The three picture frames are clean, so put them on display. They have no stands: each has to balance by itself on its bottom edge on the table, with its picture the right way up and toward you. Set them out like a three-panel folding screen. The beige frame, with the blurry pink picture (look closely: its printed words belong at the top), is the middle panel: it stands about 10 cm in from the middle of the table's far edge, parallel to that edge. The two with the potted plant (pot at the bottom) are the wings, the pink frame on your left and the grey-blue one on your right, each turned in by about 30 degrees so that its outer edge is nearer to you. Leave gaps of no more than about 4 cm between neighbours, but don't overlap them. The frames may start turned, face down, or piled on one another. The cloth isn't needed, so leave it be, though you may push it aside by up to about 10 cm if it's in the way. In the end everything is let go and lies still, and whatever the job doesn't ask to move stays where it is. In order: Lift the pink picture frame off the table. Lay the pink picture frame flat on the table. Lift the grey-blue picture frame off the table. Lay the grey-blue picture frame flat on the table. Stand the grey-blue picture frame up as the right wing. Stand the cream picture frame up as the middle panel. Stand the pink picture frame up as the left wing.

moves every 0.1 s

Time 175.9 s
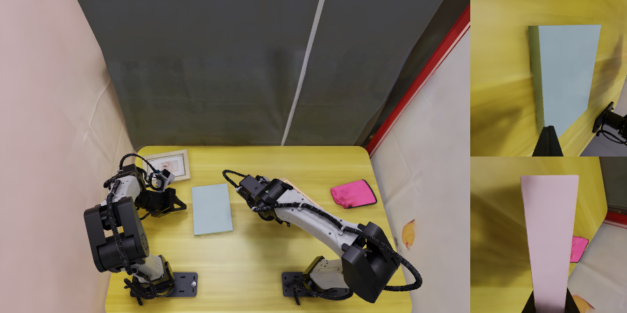C558 R548708341551574544551433554018 L459727342569572510572431508000

R506508504517487490490 L501507499497500499500
R501511506517492493490 L501506499497500499500
R497512508517496495490 L501506499497500499500
R495512509517499497490 L501506498497500499500
R495515509517501498490 L501506498497500499500
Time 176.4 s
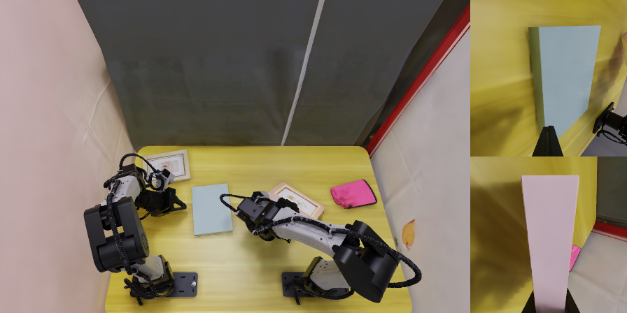C558 R549719340553560559534420550018 L459727342569572510572431508000

R497509506513501500490 L501506498497500499500
R498504503507502502490 L501506498497500499500
R500500501503502503518 L501506499497500499500
R500499501501501502518 L501506498497500499500
R501502500497501505530 L501505499497500499500
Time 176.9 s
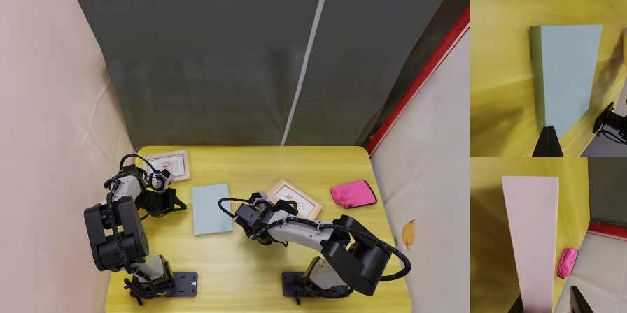C558 R548722341554555564533417544038 L459728342569572509572431508000

R500505500493501508515 L501504499
R500508500489500511521 L501504499
R501509501487501514514 L501503499
R500509501486500516522 L501503499
R498510502485499517515 L501503499
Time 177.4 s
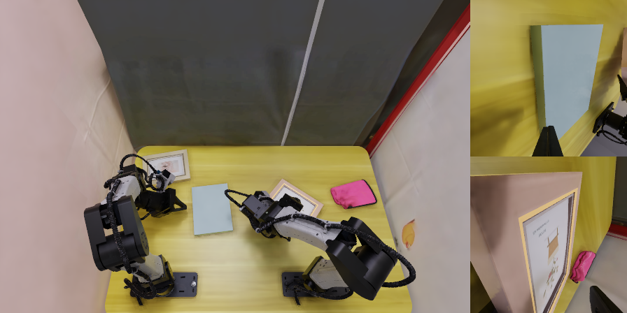C558 R550727341549569553542428554073 L459728342569572509572431508000

R497512502485498517517 L501503499
R496513503485498518510 L501503499
R493513503486498518508 L501503499
R491513503487497518500
R488509498491498514500
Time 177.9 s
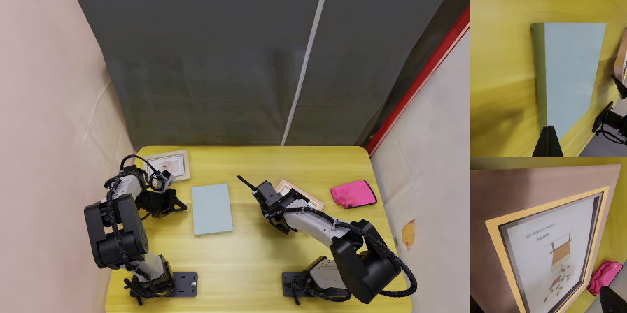C558 R552731342540583539551444566088 L459728342569572508571430509000

R485506494494498511500
R482498490494499512491
R481493487491500514491
R481489488491500514495
R484483490493501512489
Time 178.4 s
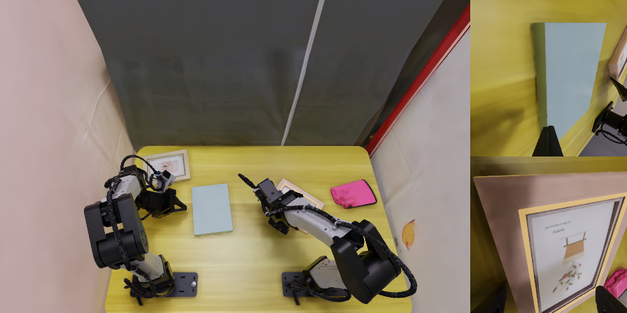C558 R549732339533589533554454570078 L459729342569572508571430510000

R487479491495501510489
R489478492496501509494
R490478493497502509500
R491478493497502508500
R492478493497502508500
